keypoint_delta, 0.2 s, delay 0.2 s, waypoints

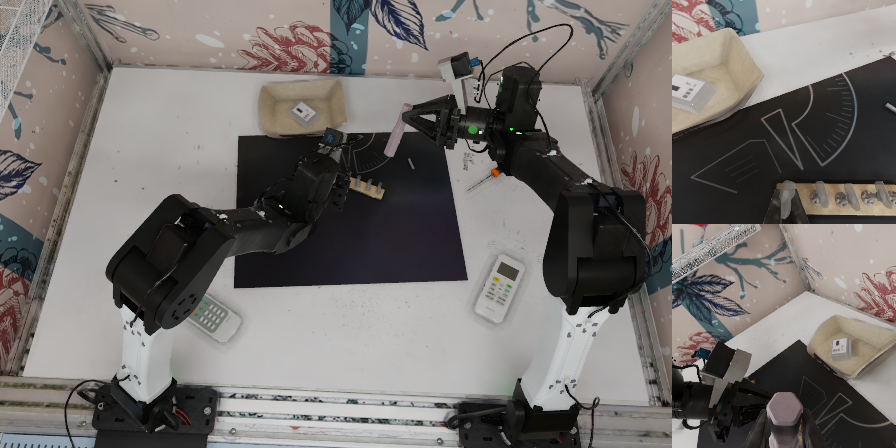R 145 701 535, -95 15 27, 30 47 83, 19. L 13 827 499, 32 52 79, 93 1 -37, 5. Camera 891, 2 91 42, 100 -2 0

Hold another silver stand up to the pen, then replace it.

R500500500505507510497495488 L502536507502496500511496497
